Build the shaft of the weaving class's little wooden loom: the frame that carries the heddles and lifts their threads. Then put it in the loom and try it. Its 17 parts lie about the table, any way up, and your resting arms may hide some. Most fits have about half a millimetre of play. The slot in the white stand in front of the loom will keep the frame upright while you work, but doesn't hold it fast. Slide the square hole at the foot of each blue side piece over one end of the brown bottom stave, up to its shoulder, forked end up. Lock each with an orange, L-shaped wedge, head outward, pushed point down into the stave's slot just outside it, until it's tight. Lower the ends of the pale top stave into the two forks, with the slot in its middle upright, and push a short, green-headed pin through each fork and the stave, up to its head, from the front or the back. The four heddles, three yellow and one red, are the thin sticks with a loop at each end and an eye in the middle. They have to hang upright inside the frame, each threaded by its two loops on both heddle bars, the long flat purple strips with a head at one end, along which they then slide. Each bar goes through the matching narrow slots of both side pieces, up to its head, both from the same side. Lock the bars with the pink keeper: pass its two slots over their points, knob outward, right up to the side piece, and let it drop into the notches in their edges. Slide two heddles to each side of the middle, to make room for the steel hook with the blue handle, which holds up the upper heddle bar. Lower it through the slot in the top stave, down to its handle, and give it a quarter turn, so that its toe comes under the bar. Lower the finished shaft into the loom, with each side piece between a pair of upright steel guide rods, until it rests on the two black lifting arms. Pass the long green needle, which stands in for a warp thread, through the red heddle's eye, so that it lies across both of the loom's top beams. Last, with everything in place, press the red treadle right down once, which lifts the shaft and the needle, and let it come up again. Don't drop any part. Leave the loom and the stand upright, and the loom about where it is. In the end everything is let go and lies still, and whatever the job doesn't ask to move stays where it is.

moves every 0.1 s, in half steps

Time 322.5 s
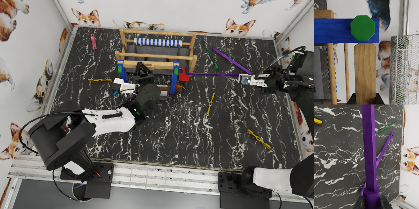C566 R595658349478572565503433575017 L485649356478502598500400502019

R495484504507500502490
R497498502
R496500501
R496500501
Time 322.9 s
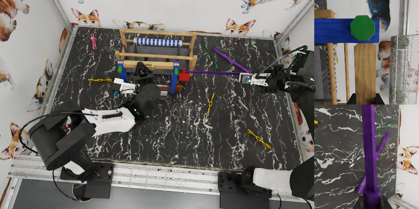C566 R595657350478571567503432573017 L485649356478502598500400502019

R496500501
R496500501
R496500501
R496500501
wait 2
